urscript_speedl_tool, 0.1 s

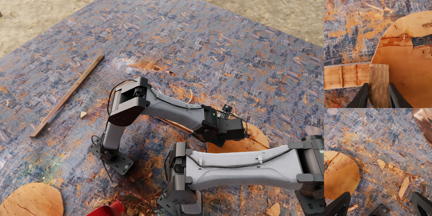R 358 553 134, 43 90 9, 15 2 -99, 92. L 209 757 405, 29 85 45, 83 1 -56, 32. Camera 844, 0 82 57, 100 0 0

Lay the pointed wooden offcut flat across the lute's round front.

speedl(in_tool([0.000, 0.000, 0.000, 0.00, 0.00, 0.00]), a=5) # right
rq_move(0) # right
speedl(in_tool([0.009, 0.078, 0.010, 0.10, 0.00, -0.05]), a=5) # left
rq_move(255) # left
